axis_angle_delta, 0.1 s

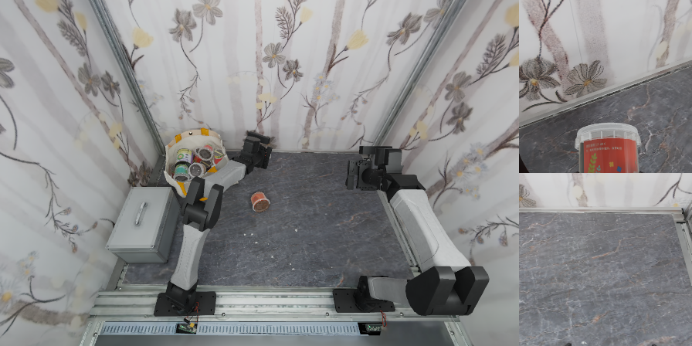R 341 -310 233, 74 -2 -67, -2 -100 1, 74. L 574 40 114, 80 -37 -48, -42 -91 -1, 54. Camera -147 72 882, 64 -3 -77, -2 -100 2

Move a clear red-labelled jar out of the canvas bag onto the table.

right position: 0.0 0.0 0.0; rotation: 0.15 0.99 -0.08 0.1
left position: -0.4 0.4 -3.5; rotation: 0.08 0.95 0.29 1.7; gripper: 3.8
